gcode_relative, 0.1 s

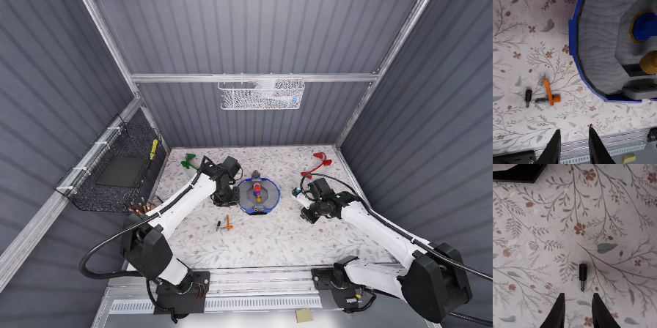R 241 -213 73, 26 14 -95, 64 -77 6, 26. L 255 114 148, 4 -20 -98, 2 -98 20, 24. Camera -59 56 792, 64 -1 -77, -2 -100 -1

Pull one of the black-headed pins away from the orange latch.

T1 G91 G1 X3.8 Y-3.1 Z-6.0 A-0.4 B1.7 C0.1 S25.1
T2 G91 G1 X-3.9 Y7.4 Z-8.6 A1.3 B-0.1 C-1.6 S24.4
